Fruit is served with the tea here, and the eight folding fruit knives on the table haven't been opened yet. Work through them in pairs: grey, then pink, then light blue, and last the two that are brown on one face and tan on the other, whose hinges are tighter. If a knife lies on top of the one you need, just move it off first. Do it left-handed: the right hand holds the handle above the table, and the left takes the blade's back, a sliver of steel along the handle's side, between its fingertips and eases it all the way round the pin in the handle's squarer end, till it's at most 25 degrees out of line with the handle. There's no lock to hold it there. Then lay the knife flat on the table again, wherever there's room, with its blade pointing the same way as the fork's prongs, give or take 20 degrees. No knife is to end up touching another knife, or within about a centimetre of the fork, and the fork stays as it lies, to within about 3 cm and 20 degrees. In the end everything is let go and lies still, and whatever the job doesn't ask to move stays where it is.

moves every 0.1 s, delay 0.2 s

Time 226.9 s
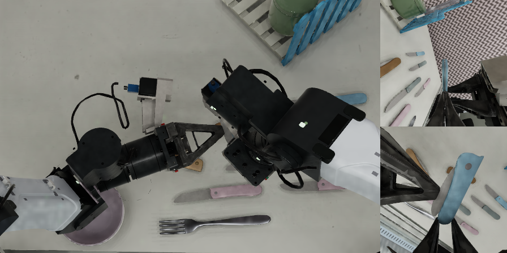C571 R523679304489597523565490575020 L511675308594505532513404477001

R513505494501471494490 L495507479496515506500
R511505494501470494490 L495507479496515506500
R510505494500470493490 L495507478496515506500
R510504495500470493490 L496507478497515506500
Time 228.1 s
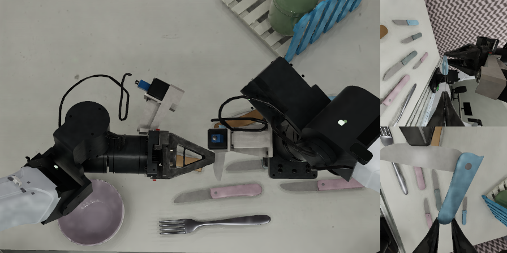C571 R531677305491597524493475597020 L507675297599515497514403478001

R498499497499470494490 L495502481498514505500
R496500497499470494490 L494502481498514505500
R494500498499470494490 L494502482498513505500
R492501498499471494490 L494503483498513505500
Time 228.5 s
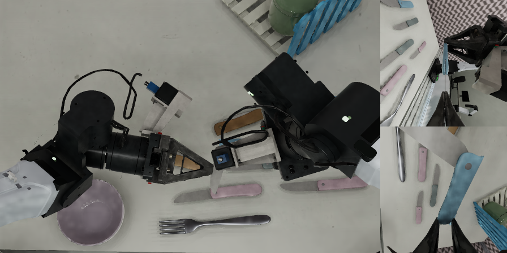C571 R531675305492597524465474590020 L506674292597518483514403478001

R490502498499471494490 L493504483498513505500
R489502497499471494490 L493504483498512505500
R487503496499471493490 L493504483497512505500
R486503495499471493490 L493504483497512505500
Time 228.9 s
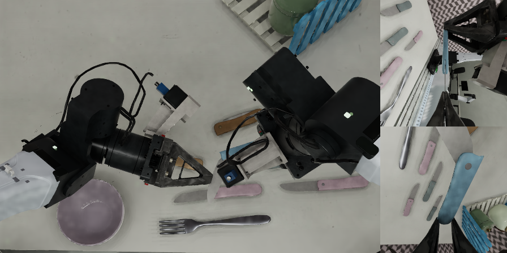C571 R530673306491596526441474577020 L506673289594520471513404476001

R489505495497478494490 L494505487497509505500
R489506494497480495490 L495506488497508505500
R489507493497481495490 L495506488497508505500
R489507493497482495490 L495506488497508505500
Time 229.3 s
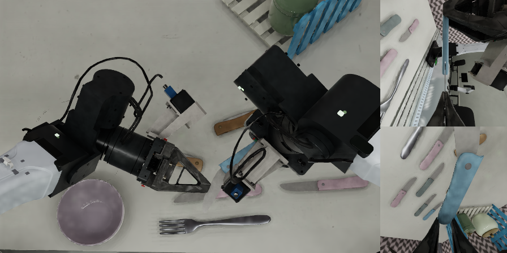C571 R528671306491596526424476560020 L505673285590522462513404475001

R489507493497482495490 L496505488496508505500
R489507492496482495490 L496505488496508505500
R491508492496487496490 L496505489496505504500
R493509492495491497490 L496505491496503504500
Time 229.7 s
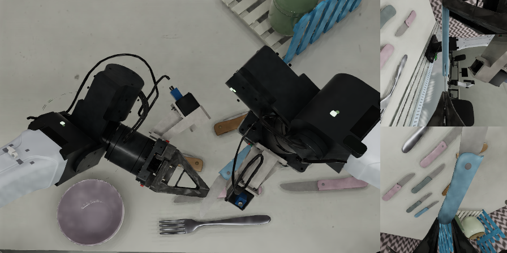C571 R526671306491596527414479547020 L504673284586523455512404474001

R495509492495495498490 L496504493496501504500
R496509493495497499490 L497504495496501504500
R497509494495498499490 L497504495497501504500
R497509494495498499490 L498503495497500504500
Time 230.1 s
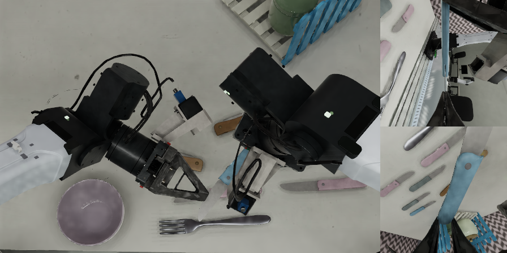C571 R524671305491596527411480542020 L504673283585523453512404474001

R497509494494498499490 L498504496496500504500
R497509494494498499490 L498504496496500504500
R497509494494498499490 L498504496496500503500
R497509494494498499490 L498504496496500503500
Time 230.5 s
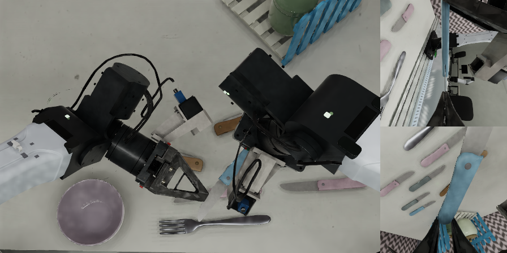C571 R524671305491596527411480541020 L504673283585523452512404474001

R498509494494499499490 L498504496496500504500
R498509493494499499490 L498504496497500504500
R498509493494499499490 L498504496496500504500
R498509494494499499490 L498504496496500504500
R498509494494499499490 L498504496496500504520
R498509493494499499490 L498504496496500504520
R498509494494499499490 L498503496496500504515
R499510494495499498490 L498503496497500503500
R499510494495499498490 L499501497
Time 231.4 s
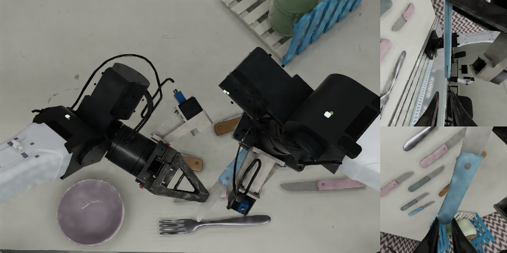C571 R524670305490596527411479541020 L504674282584524452513404476020

R500510494495499498490 L499500498
R500510495495499498490 L499500498
R500510495495499497490 L499500498
R500510495495499497490 L494499501
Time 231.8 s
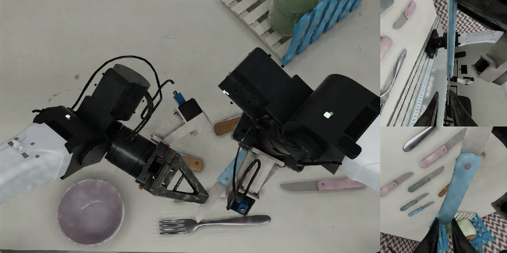C571 R524670305489596527411479541020 L503674282584524452514404476020

R501510495495499497490 L489497504
R501511494495499497490 L482495509
R501511494495499497490 L475493511
R502515501493504497490 L475485514499498497500
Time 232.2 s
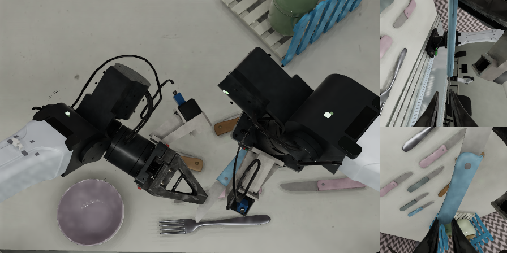C571 R523670305489596527411479540020 L502673283584526452515404475020

R503520508491509497490 L477476514500496494500
R505526520488516497490 L481471513501495491500
R507531529487522497490 L484467514501494490500
R508532534487524498490 L490472507501496491500
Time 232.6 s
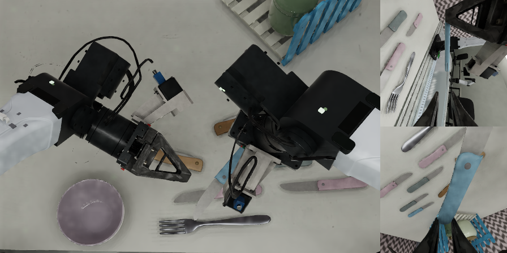C571 R523672308492597524413481545020 L496670291587526457515405473020

R507532534487523498490 L494477501500499493500
R506527524489518499490 L497483496499500495500
R506528524489517499490 L497486496499500496500
R507530524488518499490 L497489496498500496500
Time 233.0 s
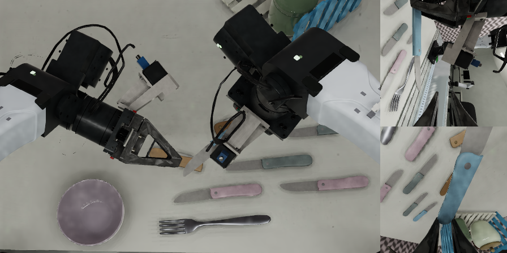C571 R525679321497598519425486565020 L494666294589523461512405471020

R507529522488517499490 L497489496498500496500
R509534522487518498490 L497489496498500496500
R508536521487519498490 L497489496498500496500
R507533518488517499490 L497489496498500496500
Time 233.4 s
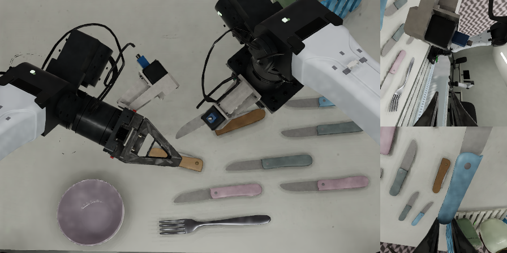C571 R526685331500599514436489576020 L494666294589523461512405471020

R509538517487519498490 L497490497498500497500
R510539514486520498490 L497494497
R508536512487518499490 L498497498
R509537506487517498490
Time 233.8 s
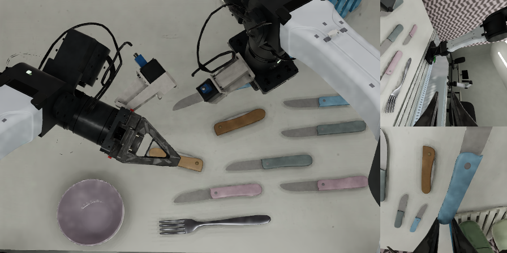C571 R527692342502599510450492586020 L494663293590520461509404472020

R509534500487515498490
R507528496488512499490
R507529492489508499490
R508529488490506499490
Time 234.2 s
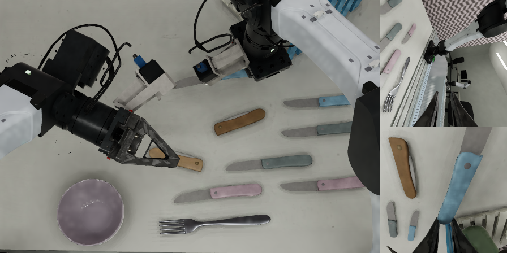C571 R527699347503600506461496592020 L494663293590520460509404473020

R507530488490504499490
R507532487490504498490
R507530487490503498490
R508530486490503498490
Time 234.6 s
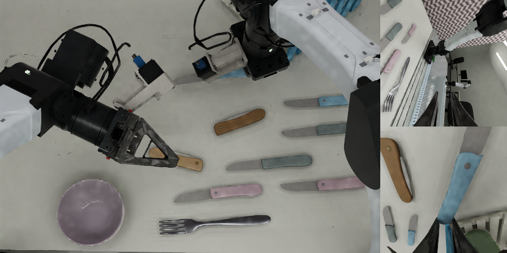C571 R527701348502600505464496593020 L493663293590520460509404473020

R508530486490503498490
R508530486490503498490
R508529486490503498490
R508528485490503498490
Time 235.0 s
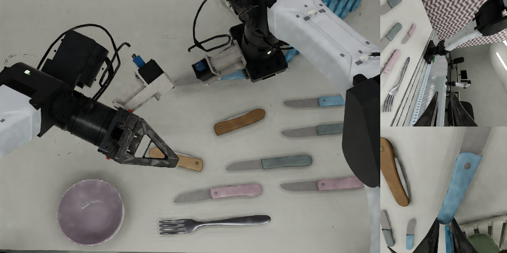C571 R527704348502600505464496593020 L493663293590520460509404473020

R508525485490502498490
R509524485490502498490
R509523485490502498490
R509523485490502498490
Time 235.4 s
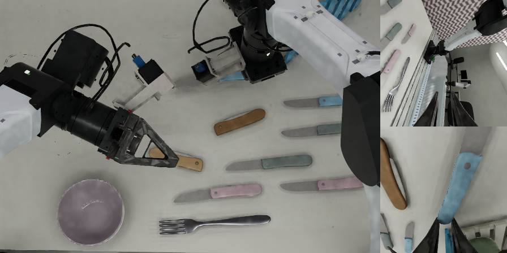C571 R527705348502600505464496593020 L493663293590520460509404473020

R509523485490502498490
R509523485490502498490
R509523484490502498490
R509523484490502498490
R509522484490502498490
R509521485490502498490
R509521485490502498490
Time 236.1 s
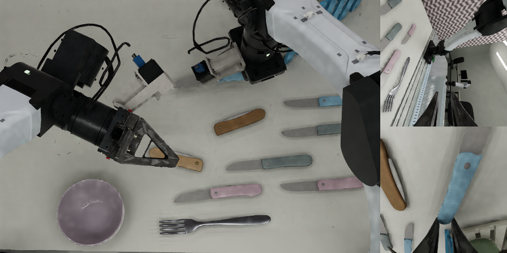C571 R527705348502600505464496593020 L493663293590520460509404473020

R509521485490502498490
R509521485490502498490
R508521485490502498490
R508519486491502498490
R506512488493502499490
R504506491495501499490
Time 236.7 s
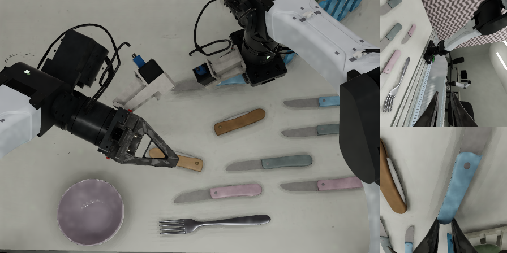C571 R528709346503600501465500594020 L493663293590520460509404473020

R504504492496501499490
R504504493496501499490
R504504493496501499490
R504504493496501499490
R504504493496501499490
R504504493496501499490
R503504493497501499490
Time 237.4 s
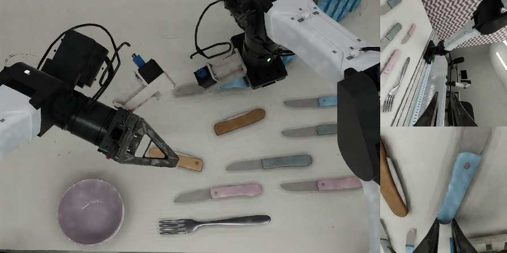C571 R529709346503600500465502594020 L493663293590520460509404473020

R502504495
R501503496
R500502498
R500502498
